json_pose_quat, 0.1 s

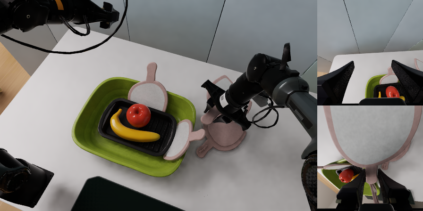R 345 -108 123, -3 29 -96, -43 -87 -25, 32. L 416 253 326, 77 -10 -63, -7 -99 7, 94. Camera 24 -58 700, 44 17 -88, 35 -94 0
{"right": {"position": [0.345, -0.108, 0.123], "rotation": [0.139, -0.965, 0.215, 0.048], "gripper": 0.032}, "left": {"position": [0.416, 0.253, 0.326], "rotation": [0.048, 0.903, -0.017, 0.428], "gripper": 0.094}}

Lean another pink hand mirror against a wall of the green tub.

{"right": {"position": [0.344, -0.067, 0.154], "rotation": [0.194, -0.945, 0.255, 0.062], "gripper": 0.000}}
